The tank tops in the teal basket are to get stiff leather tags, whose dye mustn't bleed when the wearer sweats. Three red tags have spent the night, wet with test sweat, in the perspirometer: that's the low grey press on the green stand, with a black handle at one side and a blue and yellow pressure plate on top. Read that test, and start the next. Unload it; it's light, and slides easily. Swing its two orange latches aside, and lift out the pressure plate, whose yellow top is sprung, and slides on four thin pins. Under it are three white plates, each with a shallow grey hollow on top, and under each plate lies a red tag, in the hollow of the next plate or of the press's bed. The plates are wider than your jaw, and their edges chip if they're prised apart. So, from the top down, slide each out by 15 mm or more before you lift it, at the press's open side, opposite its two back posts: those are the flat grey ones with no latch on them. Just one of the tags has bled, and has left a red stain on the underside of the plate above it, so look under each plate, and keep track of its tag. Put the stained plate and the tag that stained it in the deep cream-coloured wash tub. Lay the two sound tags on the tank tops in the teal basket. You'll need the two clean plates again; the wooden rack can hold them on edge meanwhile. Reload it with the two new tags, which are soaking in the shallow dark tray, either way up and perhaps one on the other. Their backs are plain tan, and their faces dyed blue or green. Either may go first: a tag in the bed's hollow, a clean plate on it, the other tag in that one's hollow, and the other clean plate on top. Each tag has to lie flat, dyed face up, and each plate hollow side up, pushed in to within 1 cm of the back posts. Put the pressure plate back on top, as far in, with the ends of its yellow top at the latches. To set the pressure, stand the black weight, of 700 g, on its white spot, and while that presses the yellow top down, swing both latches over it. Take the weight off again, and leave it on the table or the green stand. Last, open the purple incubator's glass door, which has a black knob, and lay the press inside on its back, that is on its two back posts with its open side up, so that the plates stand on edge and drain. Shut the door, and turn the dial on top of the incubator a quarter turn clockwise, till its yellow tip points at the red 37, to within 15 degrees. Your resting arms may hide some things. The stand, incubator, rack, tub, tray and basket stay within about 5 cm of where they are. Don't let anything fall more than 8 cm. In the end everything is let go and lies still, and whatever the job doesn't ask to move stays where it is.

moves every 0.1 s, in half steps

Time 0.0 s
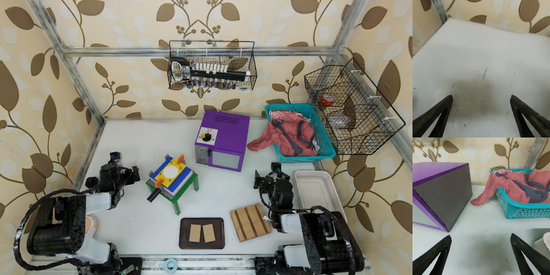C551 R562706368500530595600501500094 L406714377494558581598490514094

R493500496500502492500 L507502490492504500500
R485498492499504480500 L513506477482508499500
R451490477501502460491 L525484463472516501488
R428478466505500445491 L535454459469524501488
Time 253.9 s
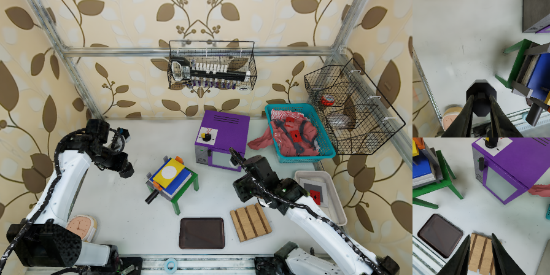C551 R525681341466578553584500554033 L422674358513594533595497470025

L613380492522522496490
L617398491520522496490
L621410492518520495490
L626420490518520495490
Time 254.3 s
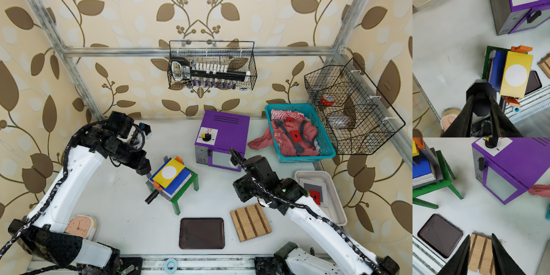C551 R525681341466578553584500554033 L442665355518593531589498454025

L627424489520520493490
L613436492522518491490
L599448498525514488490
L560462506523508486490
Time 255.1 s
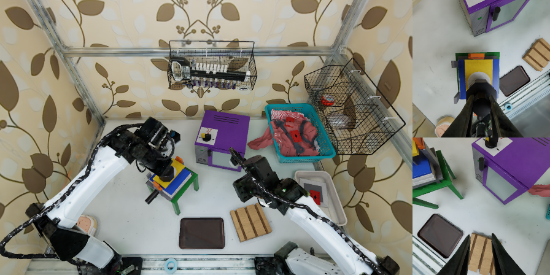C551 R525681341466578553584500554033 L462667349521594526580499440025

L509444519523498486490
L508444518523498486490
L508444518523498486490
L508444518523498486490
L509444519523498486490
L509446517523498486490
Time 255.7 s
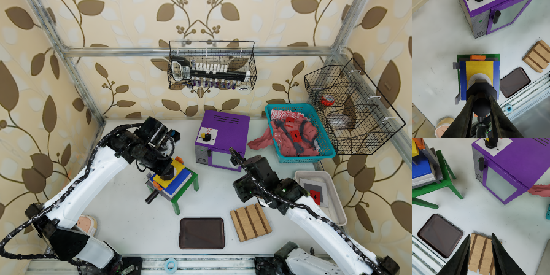C551 R525681341466578553584500554033 L462666350522593529581499441025

L508450512519498488490
L506460508515500489490
L506476508508500494490
L505492507
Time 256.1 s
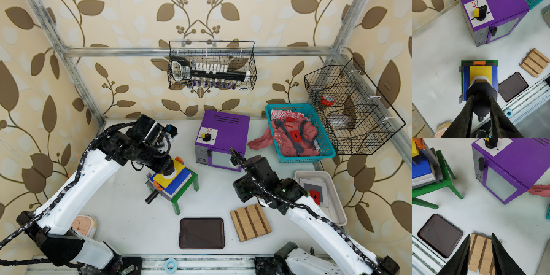C551 R525681341466578553584500554033 L462660351526590536581500441025

L504502504
L504506504
L504506504
L503506503
L503506503
L503506503
L503506503
L501506501
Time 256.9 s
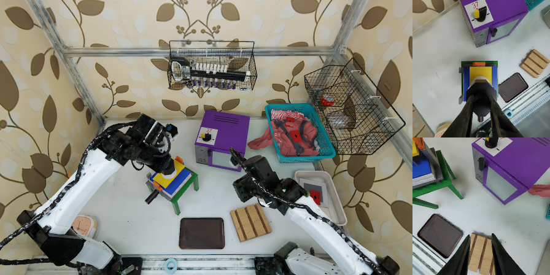C551 R525681341466578553584500554033 L463660351526589536581500441025

hold
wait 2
L502508504501500499490
L503516511504500498490
L503530511
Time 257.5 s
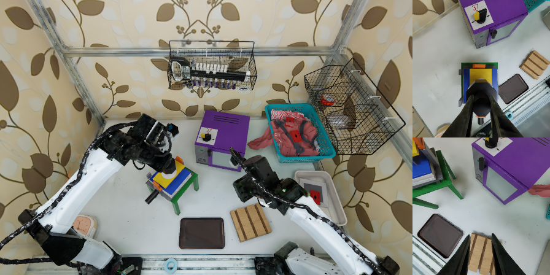C551 R525681341466578553584500554033 L464661353527589537581500441025

L500542508
L493540499499500501490
L488528492499500501490
L488510492
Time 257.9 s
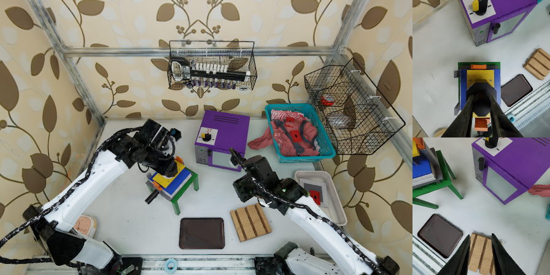C551 R525681341466578553584500554033 L464668353526590535581500441025

L488500492
L487502491
L487502491
L487502491
L487502491
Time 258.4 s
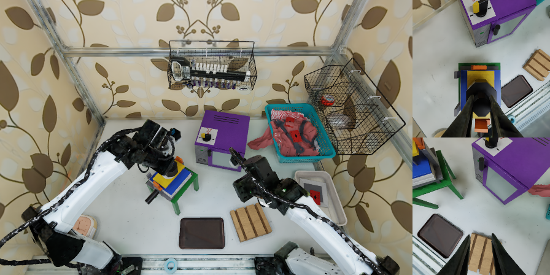C551 R525681341466578553584500554033 L464668353526589536581500441025

L488502489
L491502492
L495502493
L498502496
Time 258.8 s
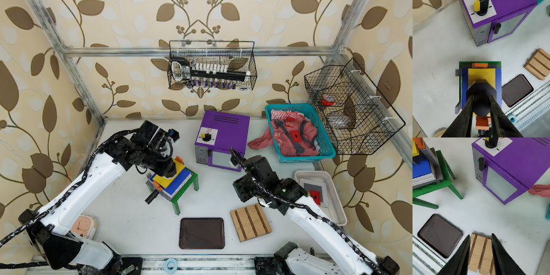C551 R525681341466578553584500554033 L463668353526589536581500441025

L498502496
L498502496
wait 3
L500500497499500499528
L499502499499500499528
L499502499499500501524
L496522496492500506500
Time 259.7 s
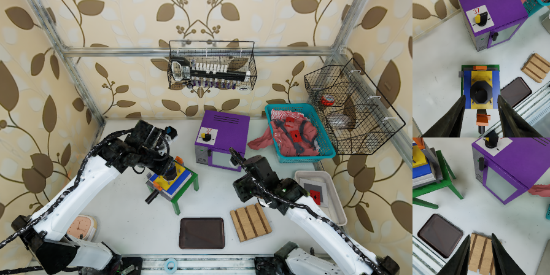C551 R525681341466578553584500554033 L463663353530586542581500441052

L496534496486500509500
L497534494486500509500
L492516488486504512500
L488492481486508512500
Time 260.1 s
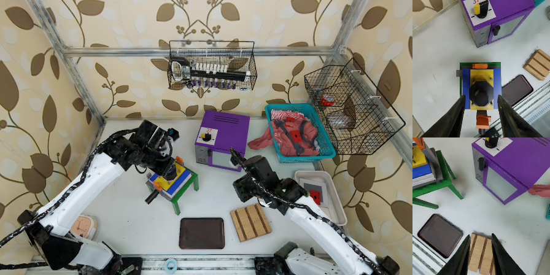C551 R525681341466578553584500554033 L463666353526589537580501441052

L482462467502544521495
L472448453514580529495
L466470442520610540490
L463486439526626546492
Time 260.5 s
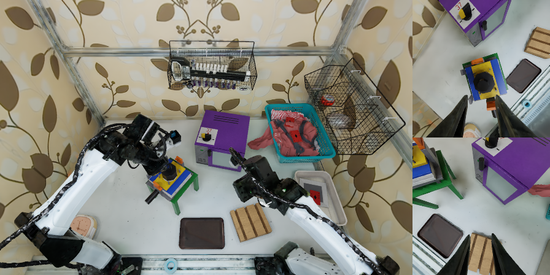C551 R525681341466578553584500554033 L460660350526590534561512422044

L462506438523632551489
L461522439521632554493
L464536445514628556493
L467542453511624556500
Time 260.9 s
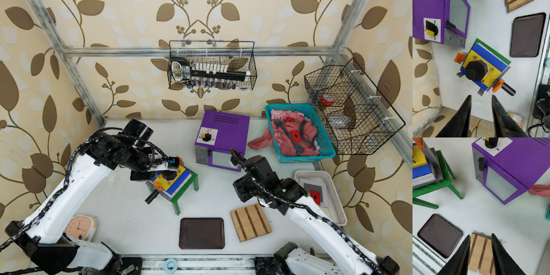C551 R525681341466578553584500554033 L455661343524593529499530405032

L474536466511604548500
L480536474509588541500
L488528478504560528500
L493522480502540518500
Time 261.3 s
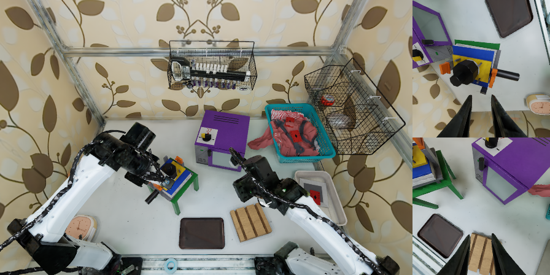C551 R525681341466578553584500554033 L452666341517596525450530419030

L495514482499522510500
L496512483497510506500
L498506485
L498506485
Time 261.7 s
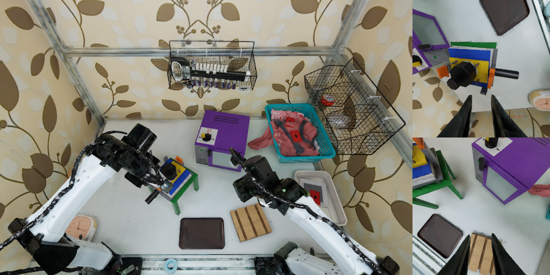C551 R525681341466578553584500554033 L452667340515596524444528422030

L498506485
L497506486
L498502487
L497500492
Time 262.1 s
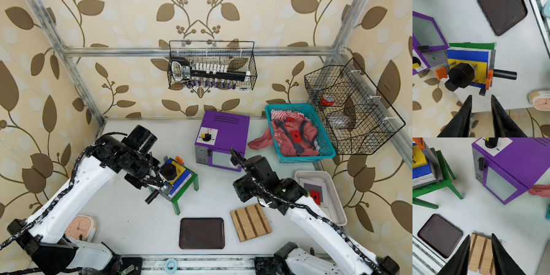C551 R525681341466578553584500554033 L452667339515596524444528422030

L498500493
L498502496
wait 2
L503512500500506500500
L507522501501512501500
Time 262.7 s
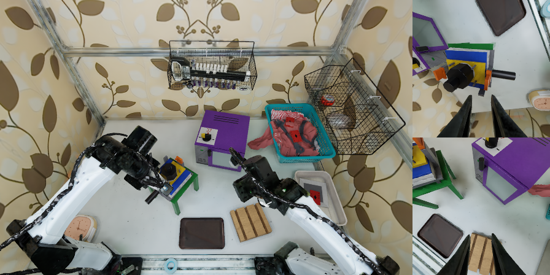C551 R525681341466578553584500554033 L451669338515596522443527423030

L509534502503510500500
L512538508506508497500
L509532508504504496500
L507522510504502496500
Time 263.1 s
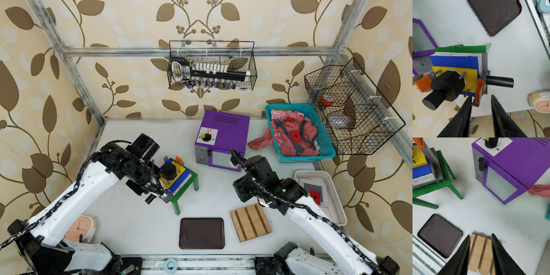C551 R525681341466578553584500554033 L451676337513597520439524424030

L507508510
L505502507503500497500
L506496505
L506496505
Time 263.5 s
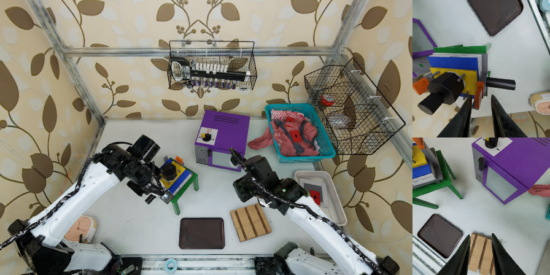C551 R525681341466578553584500554033 L451677337514597520439524424030

L505496507503500497479
L505496507503500497479
L504496504503500497490
hold
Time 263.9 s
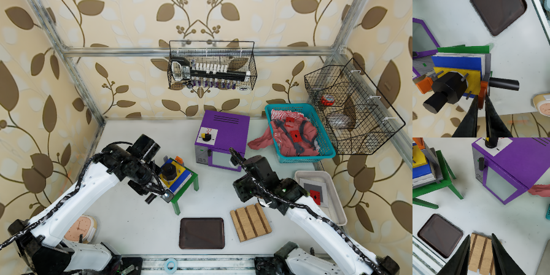C551 R525681341466578553584500554033 L452677338515596522439526425010

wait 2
L500498500497482494500
L500498500494464492500
L500498500488432484500
L500498500485408478500
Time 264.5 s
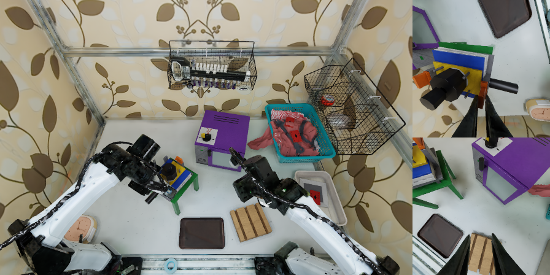C551 R525681341466578553584500554033 L452677338515596522455526415010

L500498500483394474500
L500498500482388472500
L500498500480386471500
L500500500479386473500
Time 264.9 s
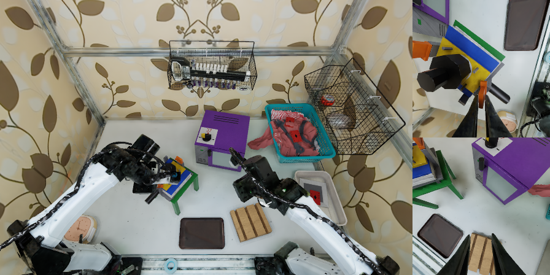C551 R525681341466578553584500554033 L452676338515596522505521402010

L500500500479386473500
L501500499479386473500
L501500499480388474500
L500502497480390474500
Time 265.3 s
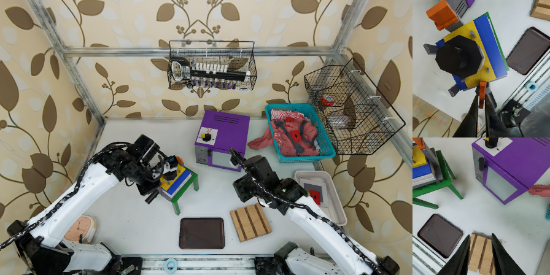C551 R525681341466578553584500554033 L452676338515597522556510418009

L500500500482404478500
L500500500485418481500
L500500500490442488500
L500500500494462492500
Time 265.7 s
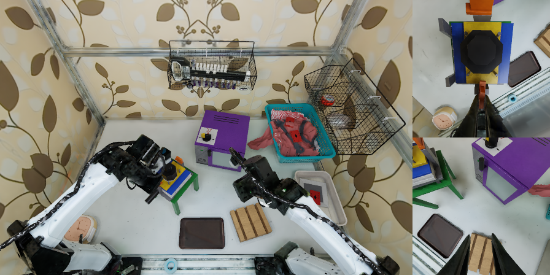C551 R525681341466578553584500554033 L452676338515597521583500443009

L500500500496478496500
L499500501499490499500
L499500501500496500517
L499500501500498500517
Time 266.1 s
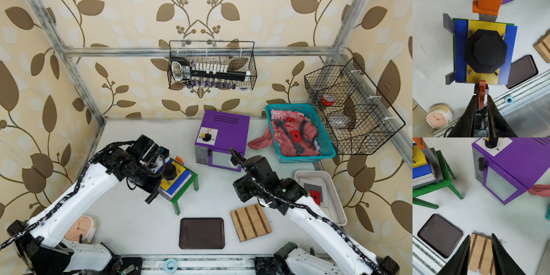C551 R525681341466578553584500554033 L452676337515597521586498448021

L500500503500498500509
hold
hold
hold
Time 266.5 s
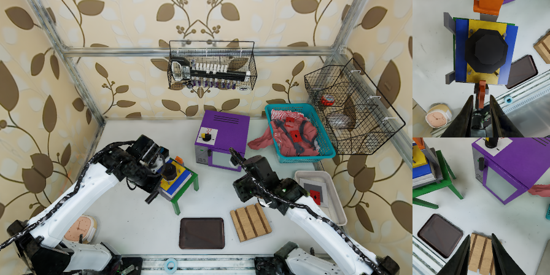C551 R525681341466578553584500554033 L452676337515597521586498449026

L497486497500504503500
L494470492497508506500
L508452512508550512500
L524444533518590522500
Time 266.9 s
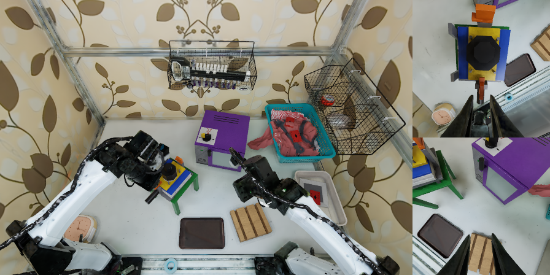C551 R525681341466578553584500554033 L453670338515596522581501441026

L539456552527626530500
L547468562530646535500
L550484564533652538500
L551492569531654540500
